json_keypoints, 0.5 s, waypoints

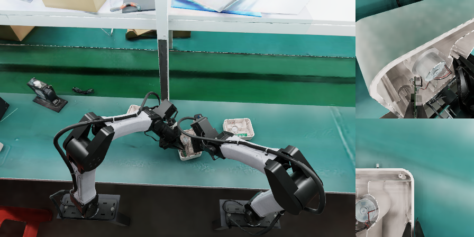R 286 -106 50, 46 17 -87, 31 -95 -2, 3. L 249 -34 57, -23 -64 -74, 23 -77 59, 2. Camera -100 -19 884, 51 1 -86, 4 -100 1
{"right": {"points": [230.3, -126.8, 154.2, 282.4, -95.4, 50.1, 289.6, -117.3, 49.7]}, "left": {"points": [276.9, 42.7, 145.3, 252.1, -42.1, 63.4, 246.9, -25.1, 50.3]}}

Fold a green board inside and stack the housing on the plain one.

{"right": {"points": [231.9, -127.0, 152.0, 284.1, -99.1, 47.0, 290.2, -118.2, 47.0]}, "left": {"points": [278.5, 43.5, 148.1, 256.6, -44.5, 67.8, 248.9, -19.6, 49.0]}}
